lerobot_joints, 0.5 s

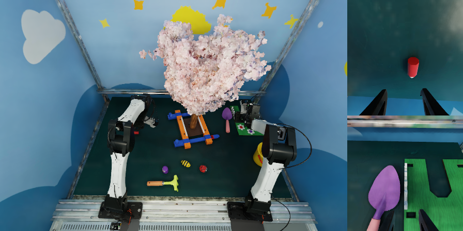R joints -5 119 76 4 -8 -6, 549 -375 70, 78 0 -62, 0 -100 0, 32. L joints -9 133 117 -76 -19 79, 450 287 67, 4 33 -94, -100 -2 -5, 44. Camera -126 62 870, 64 0 -77, 1 -100 1
{"right_j1.pos": -5.5, "right_j2.pos": 119.2, "right_j3.pos": 75.7, "right_j4.pos": 4.1, "right_j5.pos": -7.8, "right_j6.pos": -5.8, "right_grip.pos": 35, "left_j1.pos": -8.8, "left_j2.pos": 133.0, "left_j3.pos": 117.5, "left_j4.pos": -75.7, "left_j5.pos": -19.2, "left_j6.pos": 78.8, "left_grip.pos": 48}

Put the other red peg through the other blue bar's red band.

{"right_j1.pos": -5.5, "right_j2.pos": 119.2, "right_j3.pos": 75.7, "right_j4.pos": 4.1, "right_j5.pos": -7.8, "right_j6.pos": -5.8, "right_grip.pos": 36, "left_j1.pos": -8.9, "left_j2.pos": 133.2, "left_j3.pos": 118.0, "left_j4.pos": -78.9, "left_j5.pos": -19.1, "left_j6.pos": 79.6, "left_grip.pos": 49}
